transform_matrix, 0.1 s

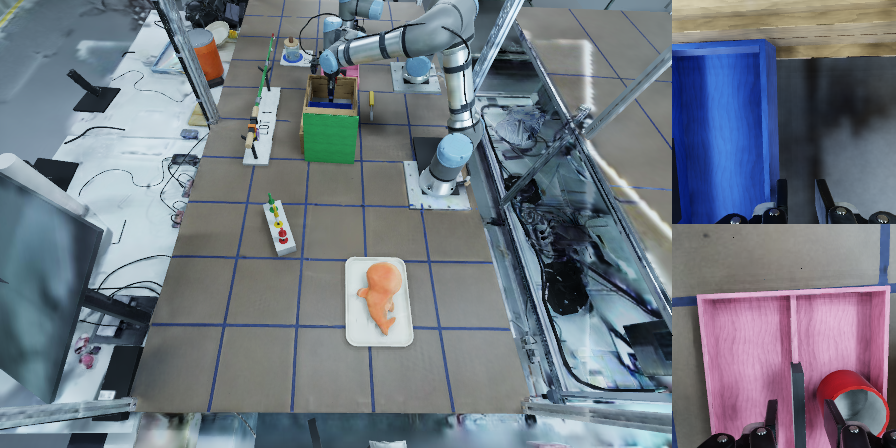R 399 -345 94, 0 0 -100, 4 100 0, 32. L 459 -62 91, 1 16 -99, -3 -99 -16, 22. Camera 455 1131 1014, -2 -48 -87, -100 -1 3
right matrix: -0.999 0.038 0.001 0.399 0.038 0.999 -0.002 -0.345 -0.002 -0.002 -1.000 0.094; gripper: 0.032
left matrix: 0.999 -0.031 0.007 0.459 -0.032 -0.986 0.163 -0.062 0.002 -0.163 -0.987 0.091; gripper: 0.022

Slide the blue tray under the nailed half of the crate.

right matrix: -0.999 0.037 0.001 0.399 0.037 0.999 -0.002 -0.345 -0.001 -0.002 -1.000 0.094
left matrix: 0.999 -0.031 0.007 0.460 -0.032 -0.985 0.170 -0.045 0.002 -0.170 -0.985 0.091
